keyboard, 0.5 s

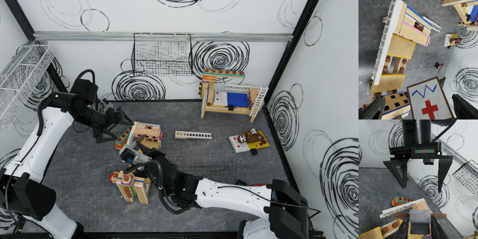R -135 604 373, -61 13 78, 62 -53 58, 26. L -203 618 455, 60 78 18, 74 -63 23, 89. Camera 897, 1 77 64, 100 -1 0

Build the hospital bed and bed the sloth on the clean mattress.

R> a18 r4 w65 k15 e16 j8 x26 L> a60 f48 w42 i15 e16 j11
